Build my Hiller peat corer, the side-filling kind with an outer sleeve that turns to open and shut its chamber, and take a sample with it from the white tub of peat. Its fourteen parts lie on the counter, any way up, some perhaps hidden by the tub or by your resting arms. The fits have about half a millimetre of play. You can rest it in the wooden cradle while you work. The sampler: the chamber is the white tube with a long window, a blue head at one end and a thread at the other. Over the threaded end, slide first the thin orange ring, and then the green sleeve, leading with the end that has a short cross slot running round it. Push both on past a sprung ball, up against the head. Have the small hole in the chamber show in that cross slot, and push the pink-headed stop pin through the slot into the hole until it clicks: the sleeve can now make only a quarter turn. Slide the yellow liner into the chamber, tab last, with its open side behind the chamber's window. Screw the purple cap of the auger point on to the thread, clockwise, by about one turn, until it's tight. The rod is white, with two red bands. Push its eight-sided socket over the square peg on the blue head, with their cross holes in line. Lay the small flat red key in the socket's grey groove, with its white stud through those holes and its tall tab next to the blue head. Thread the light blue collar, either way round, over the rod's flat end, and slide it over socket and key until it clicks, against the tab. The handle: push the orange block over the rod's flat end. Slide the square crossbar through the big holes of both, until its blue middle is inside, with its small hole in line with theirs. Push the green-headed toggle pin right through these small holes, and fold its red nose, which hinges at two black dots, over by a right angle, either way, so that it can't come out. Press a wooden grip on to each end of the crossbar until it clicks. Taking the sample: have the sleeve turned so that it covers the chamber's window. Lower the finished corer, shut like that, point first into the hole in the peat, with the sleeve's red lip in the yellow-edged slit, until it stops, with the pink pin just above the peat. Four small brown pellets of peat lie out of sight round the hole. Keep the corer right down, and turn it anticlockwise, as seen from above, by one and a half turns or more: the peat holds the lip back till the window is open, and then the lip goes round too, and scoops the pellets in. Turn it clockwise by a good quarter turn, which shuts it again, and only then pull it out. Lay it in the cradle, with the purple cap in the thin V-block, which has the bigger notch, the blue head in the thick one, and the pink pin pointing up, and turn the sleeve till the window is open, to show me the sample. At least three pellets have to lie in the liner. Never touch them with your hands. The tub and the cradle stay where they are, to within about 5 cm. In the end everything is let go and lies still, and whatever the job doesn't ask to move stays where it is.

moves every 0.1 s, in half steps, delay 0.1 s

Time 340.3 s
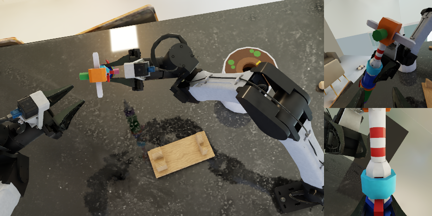C567 R444646331406478473484457589030 L440637318580501560558526422041

R462566444447448469490 L500506500
R474548468461468478490
R481534492474484485490
R484530509482496490490
R482532517485502493490
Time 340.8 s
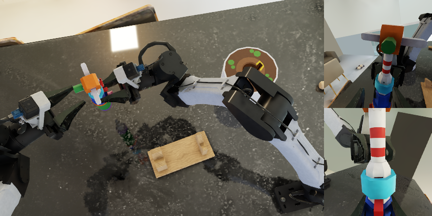C567 R442650320413482454459474588030 L440638318580501560558525422041

R482536519485504493490
R482534519487504493490
R484534517487506493490
R489522514491506496490
R494506511496504499490
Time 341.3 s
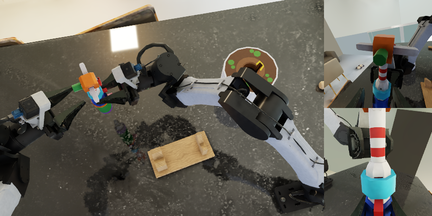C567 R440654321412482455458480589030 L440638317580501560558525422041

R497496506
R500494502
hold
hold
hold
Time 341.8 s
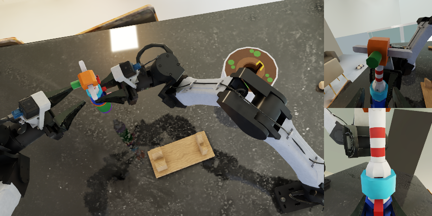C567 R440654323412482457460481590030 L440638317580501560558525422041

L511496506
L522492514
L526488521
L523482527504496503500
L511474525508494502500
L507466526512494502500
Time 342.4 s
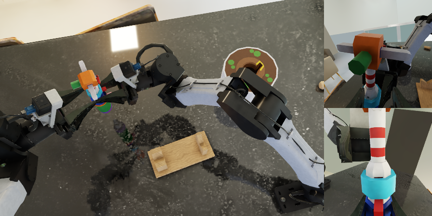C567 R440654323412482457460481590030 L446641319582504557555521419041

L507464526512494502500
L509464526512494502500
L504464521514494503500
L504466521512496502500
L506466522512496500500
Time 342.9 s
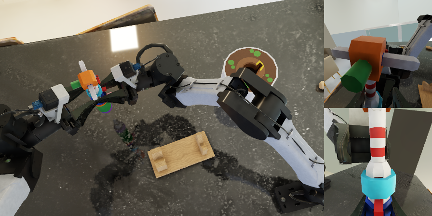C567 R440654323412482457460482590030 L448641321581504558556521420041

L510466524512496500500
L508466522512496500500
L505466517512498502500
L501466515512498500500
L500466512512498500500
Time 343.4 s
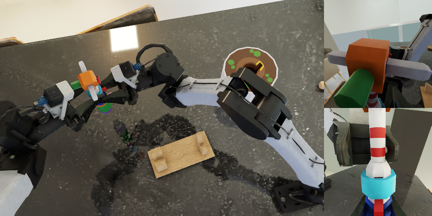C567 R440654322412482456459481589030 L450641322581504558556522420041

L498468512510498500500
L498466512510498500500
L498468512510498500500
L497472507510498502500
L497484506506498501500
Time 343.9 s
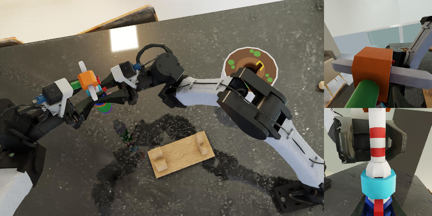C567 R440654322412482456459481589030 L450638324581502559557524421041

L497492504
L498496502
hold
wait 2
L500500500500500500460
L500500500500500500460
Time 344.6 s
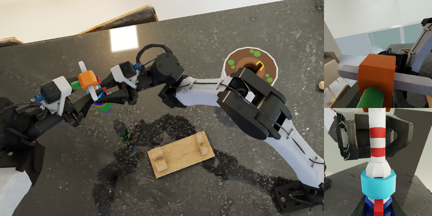C567 R440654322412482456459481589030 L450637324581501559557525422028

L500500500500500500485
L500500500500500500487
L500500500500500500487
L500500500500500500487
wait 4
R500500500498500500523
R500500500498500500523
R500500500498500500519
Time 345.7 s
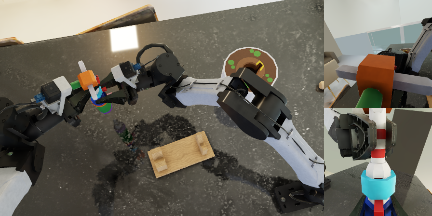C567 R440654323412481457460481590042 L450638324581502559557524422014

R498508498 L499486496
R499512496 L500482492508500500490
R499512496 L500482492508500500490
R517516505499496496500 L502484492
R534522513499496496500 L500488492
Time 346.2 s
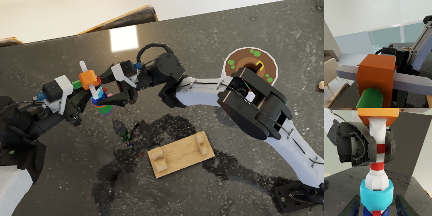C567 R440653323412480458461480590051 L449639325580503559557524422014

R548526538492500486500 L499490494
R553526572485506475500 L499492494
R568514611473516462500 L501498496
R581504630466524455500
R598500625464526454500 L529512499498508508490
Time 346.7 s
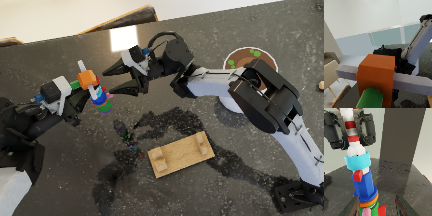C567 R450658339406494467467504594051 L449637324580501559557526422014

R608498615465526459500 L557518499499514516490
R619508603466528463500 L595524492503526527490
R626518598468532463500 L616514492514532533490
R633528593470536466500 L625506488525538538490
R635530593475540471500 L626512480529540540490
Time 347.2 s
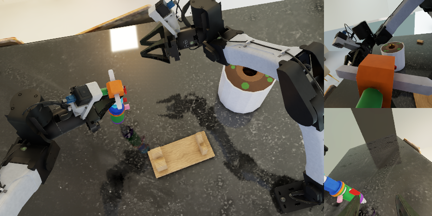C567 R474659362403519488497541591051 L467644319588517544539527412014

R640534588479542471500 L609514476529538538490
R643542583479544471500 L592512475530534532490
R649548574481544472500 L571504481530528524490
R652550568481544470500 L562500484527526519490
R656554557479544470500 L542496496520518514490
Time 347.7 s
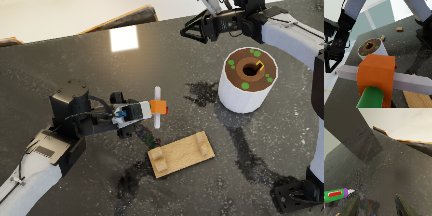C567 R501664378408538510531554578051 L483649312591532528514539409014

R658554549481544470500 L526490505515512507490
R660550537481542470500 L514488511512508502490
R664552526477542469500 L512488512508506502490
R667554512477540469500 L512488511506506501490
R666554506478538467500 L512488511506506501490
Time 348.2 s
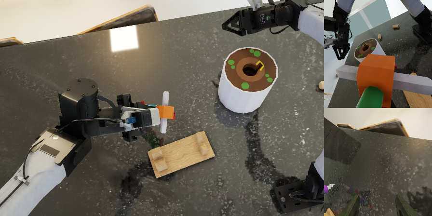C567 R534674387425560528564557552051 L486649311590534525508544411014

R667550492478536467500 L511490506506506499490
R664550483476536469500 L508494502504506499490
R665546471476534469500 L505498497
R663544458474534468500 L505496495
R660540444469532470500 L503496494
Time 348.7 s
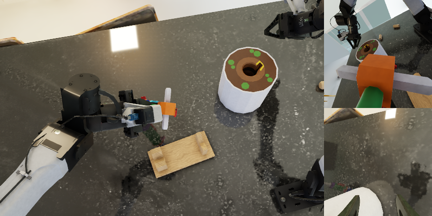C567 R568683383448579531585548519051 L487649313591534525507547412014

R658540433467532471500 L503496496
R652536420467530473500
R647532413465528473500
R636526396462524474500
R630522387459524478500
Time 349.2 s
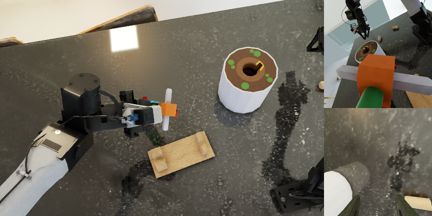C567 R599689367469593518593533487051 L487648312591534524506547412014

R620516377459522480500
R613512367457520481500
R599506356454518485500
R589504348451518488500
R575502347451516492500
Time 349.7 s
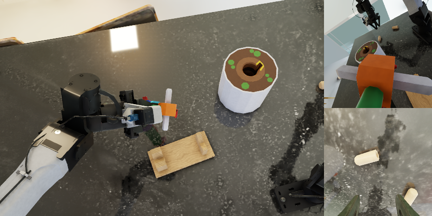C567 R622689341481598494591515462051 L487648312591534524506547412014

R564500347452514497500
R542524380462508499500
R525550413474502499500
R506568448483498503500
R498572467489496504500
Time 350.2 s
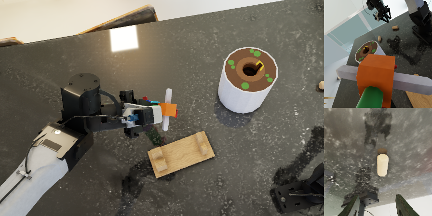C567 R632692317482594472587502451051 L487648312591534524506547412014

R496552479493498505500
R494534480492498509500
R495524485494500509500
R496522487495500507500
R494522487495500507500
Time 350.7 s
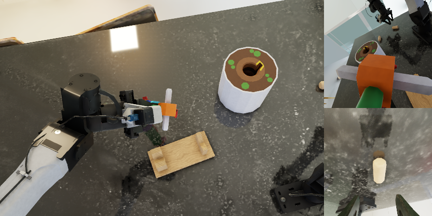C567 R632697315484594470588500452051 L487648312591534524506547412014

R494522489494500509500
R494518489495500507500
R495516493495500505500
R496510497
R500506500
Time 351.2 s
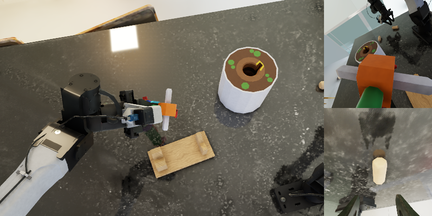C567 R632699313482593468588501452051 L487648312591534524506547412014

hold
hold
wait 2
R500514500
R501530496
R498540491
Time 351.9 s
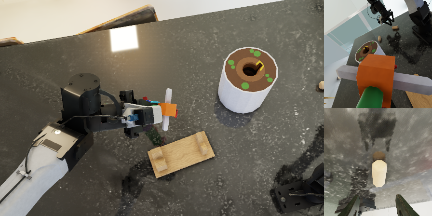C567 R632701314482593469588501452051 L487648312591534524506547412013

R496540487
R496528489
R496522489
R496520491
R496520491
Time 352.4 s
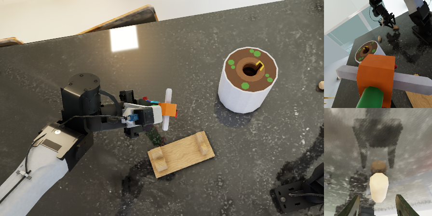C567 R632707313482593469588501452051 L487648312591534524506546412013

R496512491
R498512491
R497514493
R498518491
R496516491
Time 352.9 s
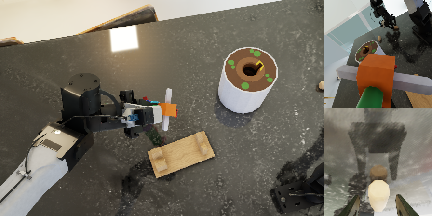C567 R632711312482593469588501452051 L487648312591534524506546412013

R498510491
R497504493
R499502496
R499502496
R499502496
R499502496
hold
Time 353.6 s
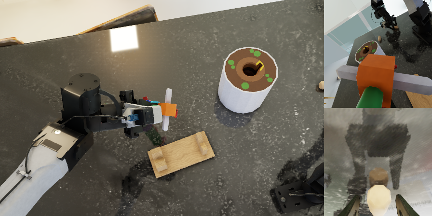C567 R631712311481593468588501452051 L487648312591534524506546412013

hold
hold
hold
R500500500500502500460
R500500500500502500460
R500500500500502500470
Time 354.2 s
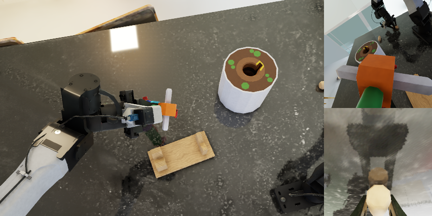C567 R631712311481593468588501452027 L487648312591534524506547412013

R500500502502502500478
R500500502502500500478
R498500502502500500478
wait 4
R499466504
R497434506
R477404542517496497490
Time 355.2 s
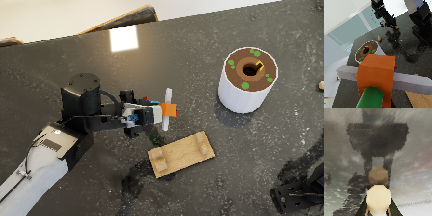C567 R630711310479592466588502452023 L487648312591534524506547412013

R467384587538494491490
R439378614554492492490
R411382621559490499490
R391388611558490507490
R380388605557490513490
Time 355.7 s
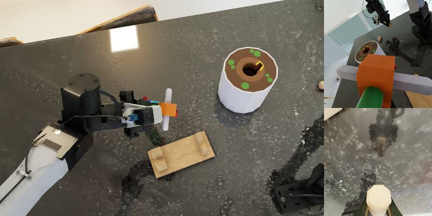C567 R618692325482598487592512461023 L487648312591534524506547412013

R370390601556490517490
R365392598555490521490
R358398592552490526490
R354400590549490530490
R348400580544490533490
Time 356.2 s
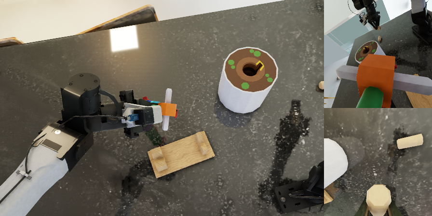C567 R595679341472595511593530477023 L487648312591534524506547412013

R341400571540488536490
R338398556535486539490
R334396545530486543490
R331396530526484544490
R329394520522482545490
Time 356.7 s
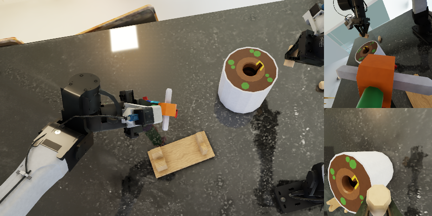C567 R564668354452584526586550497023 L487648312591534524506547412013

R331394502516480546490
R331394489511478547490
R334396474507476546490
R334398462501474547490
R340400444496472544490
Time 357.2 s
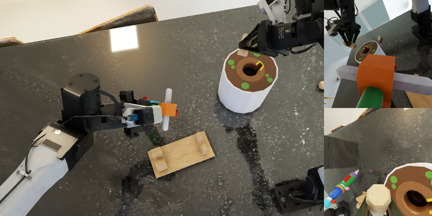C567 R531654355429567524570569516023 L487648312591534524506547412013

R346402433494468544490
R353408420488466540490
R359412409484464540490
R376416403483466535490
R393420402484466531490
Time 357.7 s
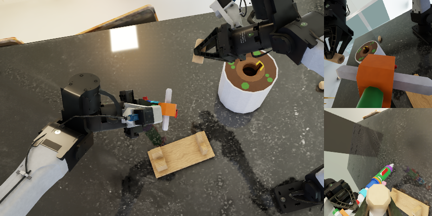C567 R502641341412547505547584527023 L487648312591534524506547412013

R420434409485474524490
R441448415488480518490
R467462441492488511490
R485472460493492507490
R497474473497496506490
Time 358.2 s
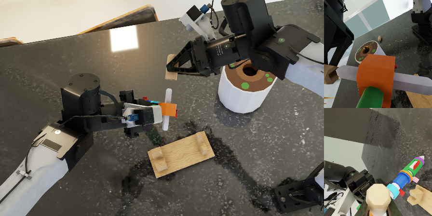C567 R488634328408537490534591526023 L487648312591534524506547412013

R499474475499496506490
R499474475499494506490
R499472475501494506490
R498472479501494506490
R499478485
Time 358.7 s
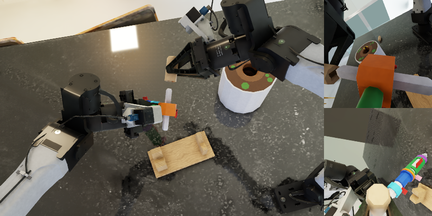C567 R488633326407536489532591525023 L487648312591534524506547412013

R499486494
R498492498
R498492500
R500494502
R500492502
R500492502
R500494502
R500494502
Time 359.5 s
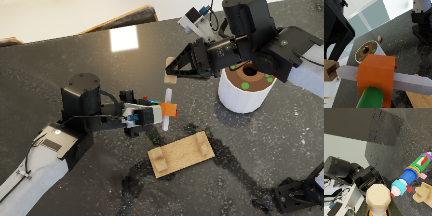C567 R488631325407535487531592525023 L487648312591534524506547412013

R500496502
hold
hold
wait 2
R501502494501502494490
R500500490502504490490
